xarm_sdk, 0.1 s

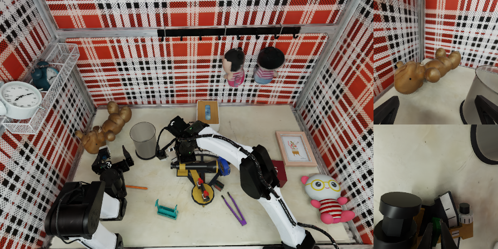R 369 80 76, 13 24 -96, 96 22 19, 12. L 357 357 153, 94 33 -5, 33 -94 8, 93. Camera -124 52 898, 64 0 -77, -1 -100 -1
right.set_servo_cartesian([369.2, 79.6, 75.6, 169.0, -11.8, 105.3])
right.set_gripper_position(105)
left.set_servo_cartesian([357.1, 357.0, 153.1, 122.7, -84.9, 76.4])
left.set_gripper_position(844)

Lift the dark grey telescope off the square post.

right.set_servo_cartesian([367.3, 78.0, 70.8, 169.6, -11.7, 105.6])
right.set_gripper_position(191)
